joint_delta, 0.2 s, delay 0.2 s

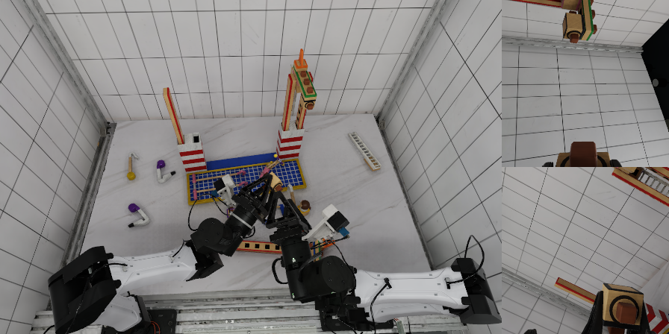R joints 84 58 39 43 76 40, 189 -85 359, 99 13 10, 15 -44 -89, 65. L joints -63 86 44 60 -23 -91, 259 -60 328, 74 -61 29, -12 30 95, 31. Camera -99 -2 933, 55 -2 -83, -4 -100 0

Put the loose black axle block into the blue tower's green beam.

R498498503492495500501 L489519517585457483469
